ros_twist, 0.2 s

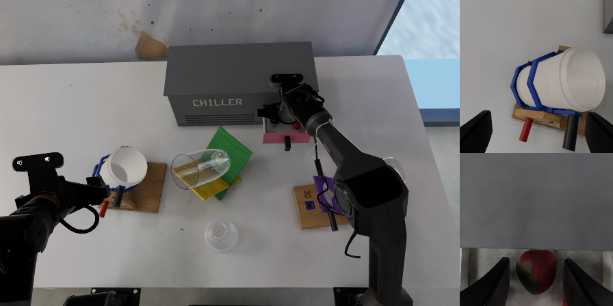R 499 -141 88, 40 1 -91, 1 -100 0, 42. L 233 321 254, 63 11 -77, 13 -99 -4, 76. Camera 6 -18 852, 44 4 -90, 1 -100 -4

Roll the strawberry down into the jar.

right_twist: {linear: {x: -0.001, y: 0.003, z: 0.005}, angular: {x: -0.02, y: 0.03, z: 0.03}}
right_gripper: {position: 0.037}
left_twist: {linear: {x: 0.000, y: 0.000, z: 0.000}, angular: {x: 0.00, y: 0.00, z: 0.00}}
left_gripper: {position: 0.076}
